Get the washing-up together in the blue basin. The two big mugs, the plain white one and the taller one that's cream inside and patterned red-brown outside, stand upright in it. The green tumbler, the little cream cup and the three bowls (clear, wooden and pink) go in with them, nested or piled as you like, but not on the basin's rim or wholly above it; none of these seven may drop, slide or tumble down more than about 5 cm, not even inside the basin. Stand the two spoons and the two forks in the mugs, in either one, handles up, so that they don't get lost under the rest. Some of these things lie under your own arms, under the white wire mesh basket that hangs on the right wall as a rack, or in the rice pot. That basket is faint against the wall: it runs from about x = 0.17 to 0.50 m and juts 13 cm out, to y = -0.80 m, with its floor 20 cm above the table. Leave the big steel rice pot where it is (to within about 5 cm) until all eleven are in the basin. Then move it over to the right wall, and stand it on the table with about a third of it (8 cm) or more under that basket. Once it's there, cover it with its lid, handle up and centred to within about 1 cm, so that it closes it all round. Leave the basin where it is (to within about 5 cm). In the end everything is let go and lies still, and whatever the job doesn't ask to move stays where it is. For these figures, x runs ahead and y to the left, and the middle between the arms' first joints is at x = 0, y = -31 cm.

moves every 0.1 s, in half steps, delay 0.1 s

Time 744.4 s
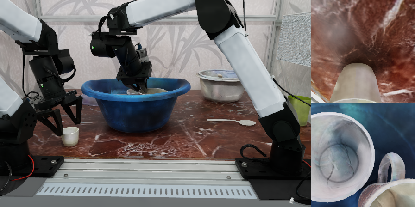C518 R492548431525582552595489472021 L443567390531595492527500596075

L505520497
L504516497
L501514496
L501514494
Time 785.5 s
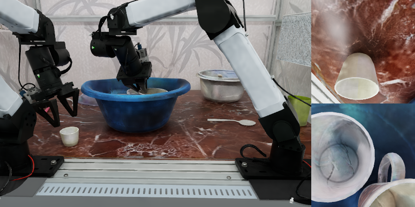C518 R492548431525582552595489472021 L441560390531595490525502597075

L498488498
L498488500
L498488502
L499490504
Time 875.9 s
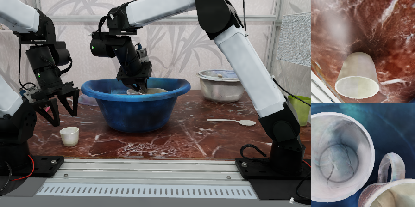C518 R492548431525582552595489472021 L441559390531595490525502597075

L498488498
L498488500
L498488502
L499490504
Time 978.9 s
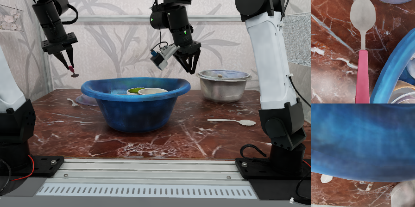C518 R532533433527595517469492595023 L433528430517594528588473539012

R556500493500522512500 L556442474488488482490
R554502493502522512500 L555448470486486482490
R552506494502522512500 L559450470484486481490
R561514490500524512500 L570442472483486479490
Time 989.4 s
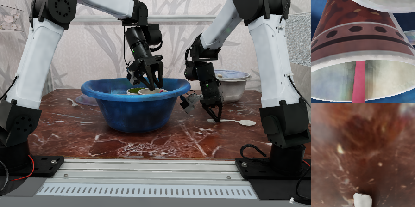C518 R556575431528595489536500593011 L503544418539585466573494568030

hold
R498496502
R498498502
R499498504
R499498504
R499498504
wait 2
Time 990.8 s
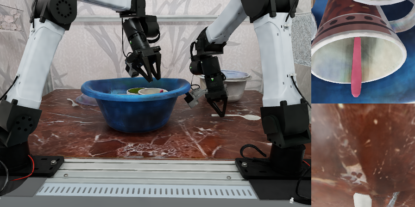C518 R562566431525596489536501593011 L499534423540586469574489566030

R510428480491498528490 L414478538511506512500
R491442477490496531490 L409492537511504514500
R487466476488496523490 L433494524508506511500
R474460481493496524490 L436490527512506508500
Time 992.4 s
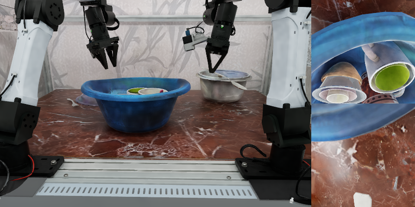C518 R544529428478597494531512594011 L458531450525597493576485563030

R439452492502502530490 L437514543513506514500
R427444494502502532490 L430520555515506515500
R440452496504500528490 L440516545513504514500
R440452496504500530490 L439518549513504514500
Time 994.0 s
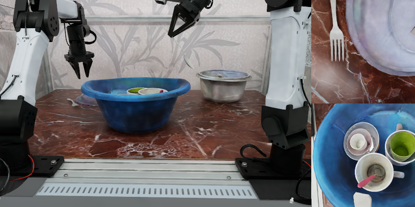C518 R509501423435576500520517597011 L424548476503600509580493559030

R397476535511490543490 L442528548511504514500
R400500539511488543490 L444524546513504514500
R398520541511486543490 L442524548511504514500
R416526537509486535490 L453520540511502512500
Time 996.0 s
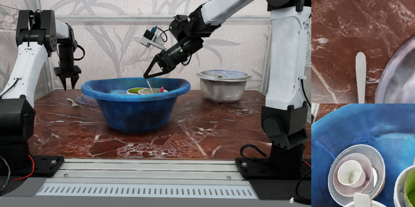C518 R493536426418557494506520598011 L402563493488597520583499556030

R499526515507498507490 L482502510503500505500
R499526515507498507490 L484502509503500505500
R501530514507498505490 L484502509503500505500
R502534512505498503490 L484502509503500505500
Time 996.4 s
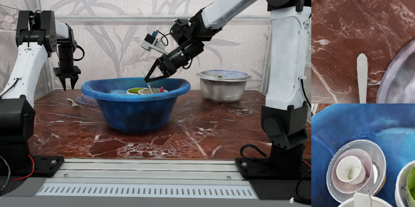C518 R493537426417556494506519598011 L402563493487597520583499556030

R505534513 L482502510503500505500
R503530514 L486502509
R501528514 L489502506
R499526515505498503490 L495500505
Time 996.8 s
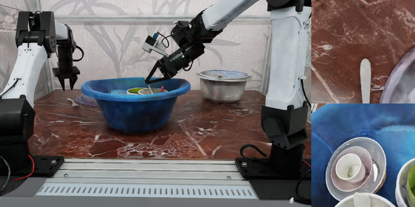C518 R494538426418556494506519598011 L400564494486597520583500556030

R499526515505498503490 L496498503
R498524513505498503490
R498518511
R497506507505498503490
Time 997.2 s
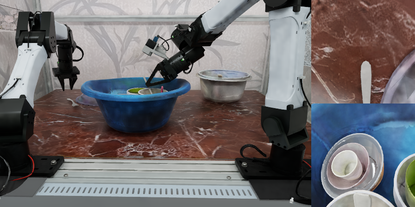C518 R494542427418557494506519598011 L400564495485597521583501556030

R497496505505498505490
R498496502
hold
R499498496
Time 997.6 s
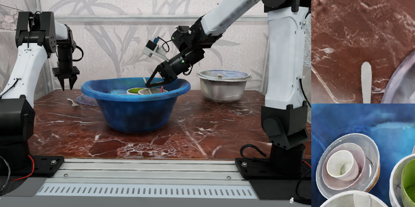C518 R494542428417555495505516599011 L400564495485597521583501556030

R499498496
hold
hold
hold
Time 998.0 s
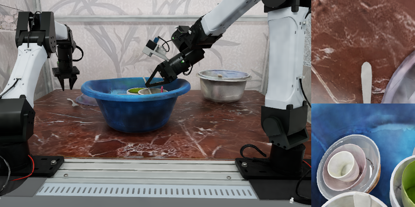C518 R494542428417555495505516599011 L400564495485597521583501556030

R500500498498500498520 L506506499502500500513
R500500498498500498520 L508510498502498500513
R500500498498500498516 L511512496502498500507
L514498499
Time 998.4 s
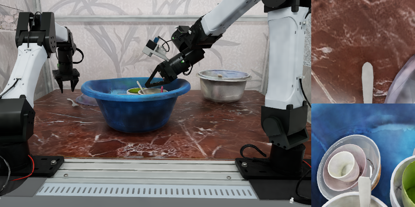C518 R494542428417555495504516599029 L400568494485597519583502556043

L511492504506498499500
L508488509508498500500
L504488511508496500500
L504494509506498499500
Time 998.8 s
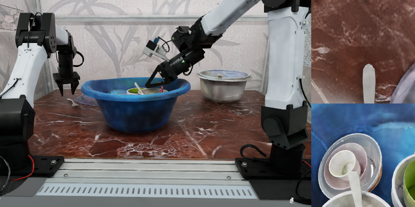C518 R494542427417555494505518598029 L400570494485597520583501556043

R499498504 L504496507
R499498504 L504502507
R499496504 L506508509
R499498504 L504514509
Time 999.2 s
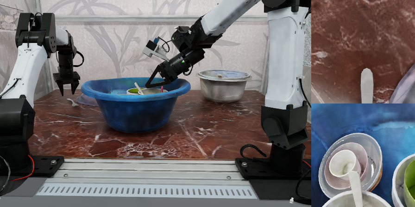C518 R494542427417555494505518598029 L399570495485596522583501556043

L504520507
L502524508
L502524508
L500524508
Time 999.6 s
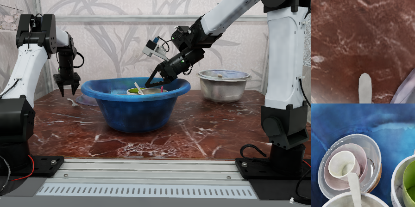C518 R494542428417555494505518598029 L399572496484596522583500556043

L500524508
L498522511
L500514510
L500512508
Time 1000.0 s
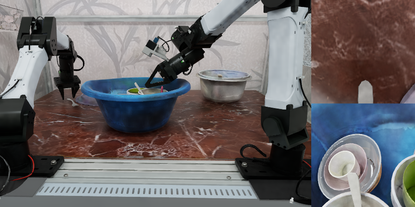C518 R494542428417555494505518598029 L399575496485597521582501557043

L502510508
L502510508
L503514505
L502518502
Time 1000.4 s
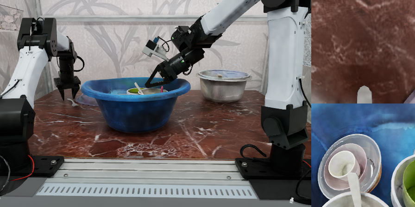C518 R494542428417555494505518598029 L399575497484596523582500557043

L504522499
L504522497
L503522495
L503520495
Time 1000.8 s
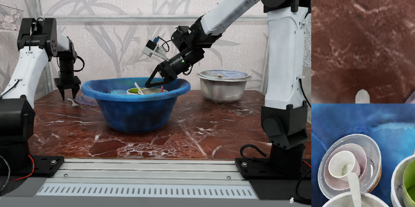C518 R494542428417555494505518598029 L399576498484596524582500557043

L503520495
L503520493
L503520495
L503520495
L500500500500500500500
hold
L500498500
L500498498
L502496498
L502494498
L502492498
L502492498
L502492498500500500460
L502492498500500500460
L502492498500500500479
L502492498500500500487
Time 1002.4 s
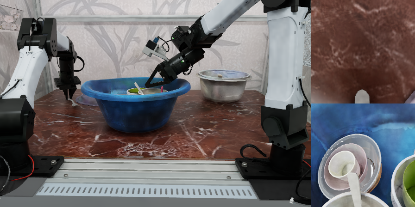C518 R494542428417555494505518598029 L399576498484596524582500557014

L502492498500500500487
L502492498500500500487
L502492498
L502492498
L502492500
L502492500
L502492500
L502492500
L502492500
L502492500
L500492502
L500494502
L500494502
L500494502
L500494502
L500494502
L500494502
L500494502
L498494502
L498494502
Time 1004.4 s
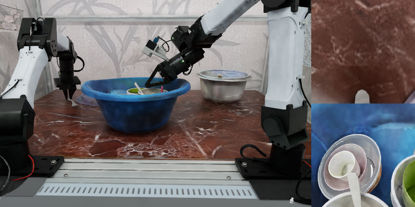C518 R494542428417555494505517598029 L399576497484596522582500557014

L498494502
L501494504
L501496504
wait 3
R516480491496498499500 L504472491496502499490
R535458483493494495500 L509444482491506496490
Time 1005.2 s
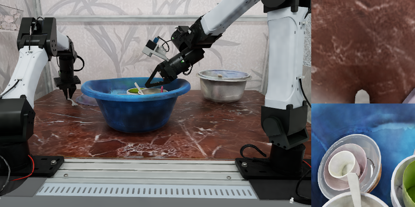C518 R494542427417556494505518598029 L399575497484596522582500557014

R558430494490508492500 L525400491501518494490
R573404508488520490500 L541372502510530490490
R573408510488528490500 L556384497512534489490
R568424513490532490500 L562400496514536489490
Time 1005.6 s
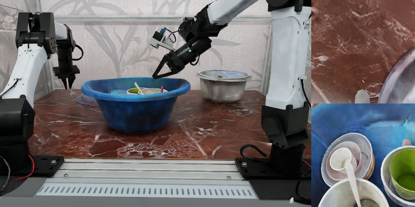C518 R503530432419558500513519597029 L401557498488595528587496550014

R561448510487532488500 L568420492514536489490
R545472501485524489500 L552458494508528490490
R545474509488528490500 L554470493508528490490
R548474515490532490500 L560472494510532490490
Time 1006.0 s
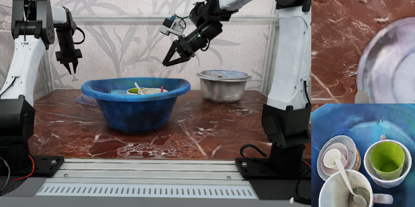C518 R510525435422562508527523594029 L409544496496593536592490537014

R551468520492534491500 L565466491513534491490
R552466526496536491500 L576450493520536490490
R551470529496538491500 L580442494524536489490
R548478527494538491500 L576448493524534489490
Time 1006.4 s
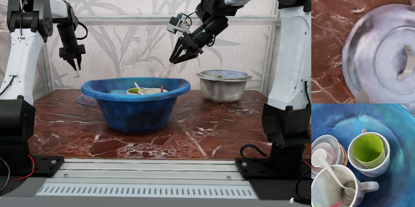C518 R517523441428566519544523587029 L418538492505591541596485522014

R549482529494538491500 L576454493522536489490
R551482530494540491500 L579460488522536489490
R549482533496540491500 L581462488520538490490
R552484534496540491500 L580454484522538489490
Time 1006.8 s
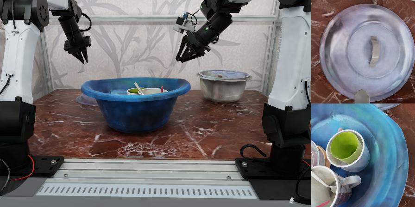C518 R524523447436571529560524576029 L428531488515587547598480506014

R552488534496542493500 L578444484524540487490
R550492535496540493500 L570448482522538487490
R552494536496542493500 L570444484524536489490
R553492542498542492500 L573444485524538489490
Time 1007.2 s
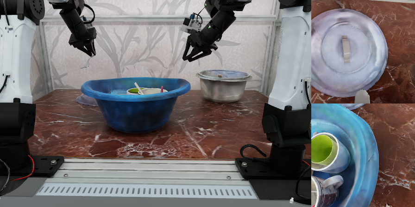C518 R531524451445575538574523563029 L438522484526581553596476488014

R549492541498540492500 L569452488522534489490
R550496543498540492500 L576454491526534489490
R550502543496542493500 L582460490526534489490
R549502541496540493500 L582464492526534489490
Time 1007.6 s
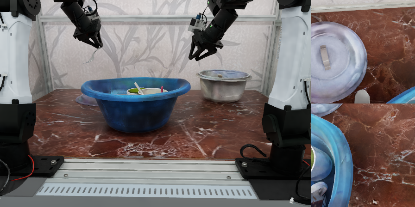C518 R537524457456578545585520548029 L447515480537574556593475472014

R549500541498540492500 L589464494528534486490
R549500541498540492500 L592466492528534486490
R549500539498542490500 L594470491528532486490
R551500539498540490500 L599470486528532486490
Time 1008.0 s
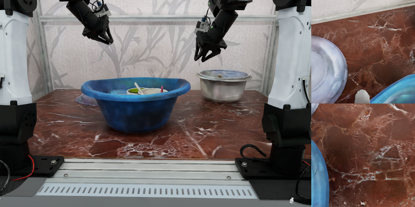C518 R544525462468580550593517531029 L460511477548567557586475456014

R550500535498540490500 L599472484528532486490
R551502532496540493500 L598472480530532486490
R541502522496532493500 L574476491524526487490
R539504521494530493500 L573476487524526487490
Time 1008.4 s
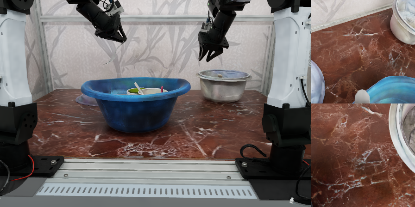C518 R549526468479582554598515515029 L474509472559559555578476443014

R539504521494530493500 L576476481523526485490
R544506526494532493500 L585480468525530485490
R538506519496528493500 L576480474522526487490
R538506515496526493500 L576476472523526485490
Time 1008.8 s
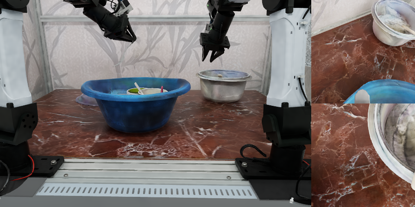C518 R553527472488583554599512503029 L484509467567553552570477433014

R536504515496526493500 L573478469523526483490
R539502521496528493500 L581482457523528483490
R536502517497524495500 L567480468522524485490
R535506513495524495500 L568476462521526483490
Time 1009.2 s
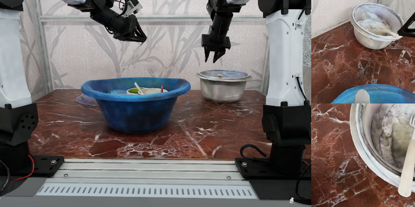C518 R557528475495584554599510493029 L494508460575546548562479424014

R535506509494524493500 L567478458521526482490
R535506513496524493500 L573480446523528481490
R530504508496520493500 L563480457519524484490
R532504508496520493500 L561480451519526482490
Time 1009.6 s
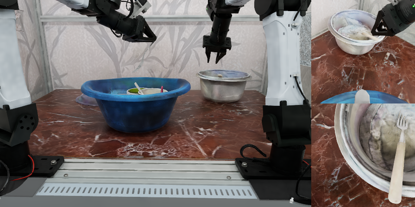C518 R560530477502585553598508484029 L504508452582539542552481417014

R532504508497522495500 L556480446518526480490
R533504510497522495500 L560484435520528480490
R530504506497518495500 L552482447517524482490
R530506506496520493500 L550488443517524482490
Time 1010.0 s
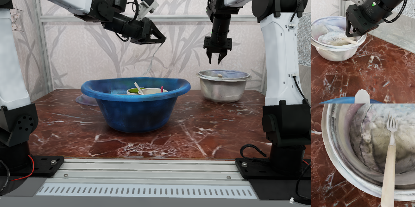C518 R562530480506585552597507477029 L511508443588532535541484410014

R532506508496520493500 L543498440515524483490
R530504506496520493500 L538504443513522483490
R532506508496520493500 L530516457511518485490
R534506505496522493500 L519524474510514488490
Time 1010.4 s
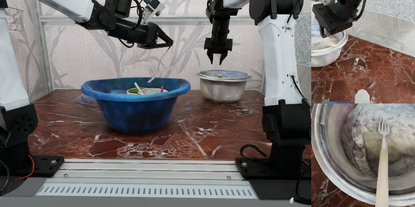C518 R565531481511586550595505470029 L516512434592528528533486407014

R532506506496520493500 L504544489508510490490
R529506504496518493500 L497558496506508491490
R527506501496516493500 L496562503506508491490
R524504499497512495500 L500546508506506491490
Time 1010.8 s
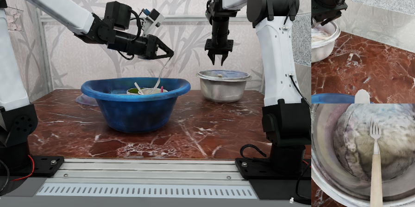C518 R567532483516586549593503464029 L514521431593527526530486406014

R520500496497510495500 L502544512507506493490
R518498496497508495500 L504540509505506495490
R516498497497508495500 L502544508503506495490
R513500495497506495500 L502544508504504497490
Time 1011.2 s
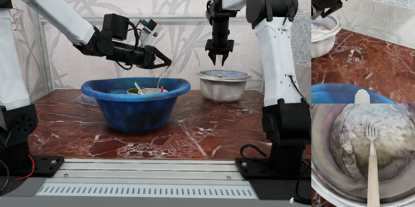C518 R568532484517586548593503462029 L513527432593525526530486406014

R513502495497506495500 L501540506504504497490
R511502496499504496500 L502534508
R509502496 L502530508
R506500499 L502530508
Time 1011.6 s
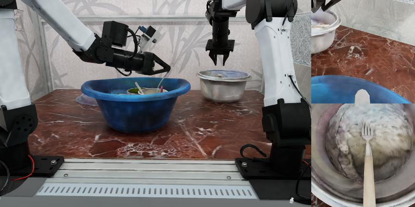C518 R569532483519586547592501461029 L513531432593525526530486406014

L502534508
L502534508
L501530506
L503522505
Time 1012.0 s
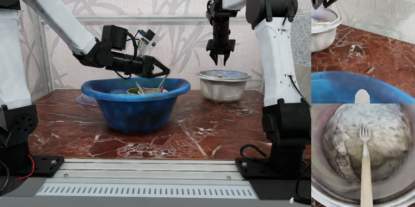C518 R570532483520586547592500460029 L512533432593525526530486406014

L503518505
L503518505
L503518505
R498496502 L503520505
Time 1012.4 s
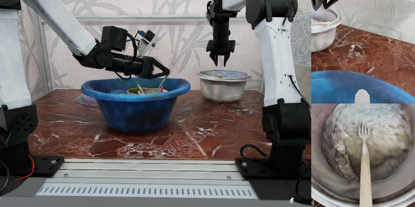C518 R570533483520586546592500460029 L513533432594524526529486405014

R498494500 L501518506
R498496500 L499510506
R498494500 L498504509
R498494500 L498502509
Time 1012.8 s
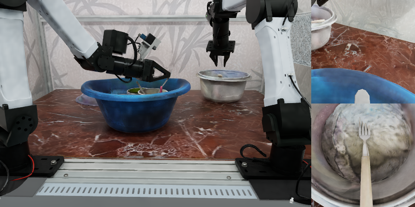C518 R570533483520586547592500460029 L513535432595523523526485405014

R498494500 L497500507
R498494500 L497500507
R500494500 L499502504
R498494500 L499500504
R498494500 L499502504
R500494500 L499502504
R500494500 L499502504
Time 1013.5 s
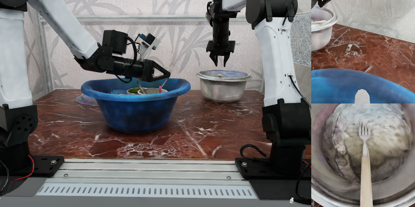C518 R570533483520586547592500460029 L513535432594523523527486405014

R500494500
R500494500
R500496500
hold
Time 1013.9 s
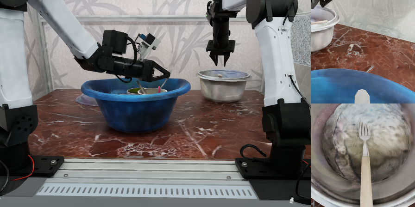C518 R570533483520586547592500460029 L513536433594523524528487405014

hold
hold
hold
R499514494500498500513 L500500500498500500520
R500528488502496502513 L500500500498500500520
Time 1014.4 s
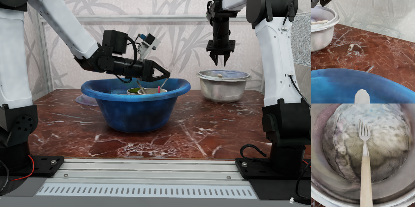C518 R570533483520586547592501460035 L513536433594523525528487405016

R498540480500496500506 L502500498496502501516
R497542484 L506498489496506499500
R494534493 L507496484496506499500
R493528497 L507496486496506499500
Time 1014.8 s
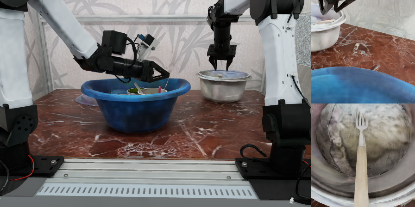C518 R570538479519586547592501461042 L512536435593524528531488406032

R493524495 L507496486496506499500
R495520497 L504494491496504499500
R494520493 L505494493
R494522493 L503492495
